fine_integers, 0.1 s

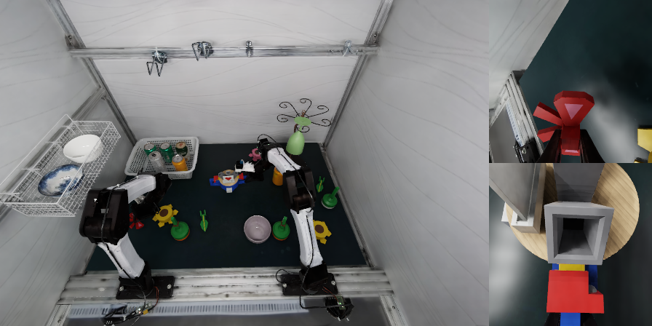R 451 -80 67, -5 60 -80, 100 8 -1, 12. L 243 391 75, -25 63 -74, 62 -48 -62, 16. Camera -135 -60 882, 65 -1 -76, -2 -100 0
45062,-8047,6653,-17704,-19048,-5880,1184,24307,39096,7501,-22190,-9184,-171,1593

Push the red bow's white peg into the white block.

45069,-8049,6651,-17690,-19068,-5889,0,27312,37563,13197,-20958,-7855,-5320,0
